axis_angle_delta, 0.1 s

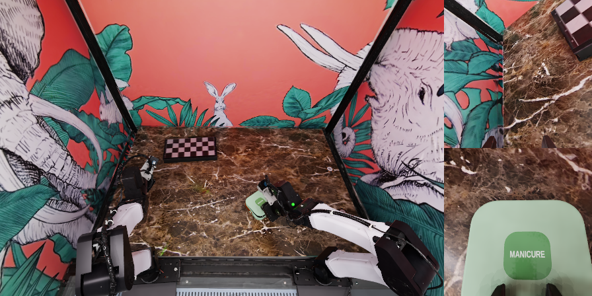R 237 -129 62, 44 32 -84, 58 -81 0, 29. L 352 397 139, 85 28 -44, -7 -77 -64, 34. Camera -121 55 880, 63 0 -78, 1 -100 1

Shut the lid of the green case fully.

right position: 0.0 -0.1 -0.6; rotation: 0.26 -0.91 -0.34 1.5; gripper: 3.0
left position: 0.0 0.0 0.0; rotation: 0.10 0.32 0.94 0.1; gripper: 3.4
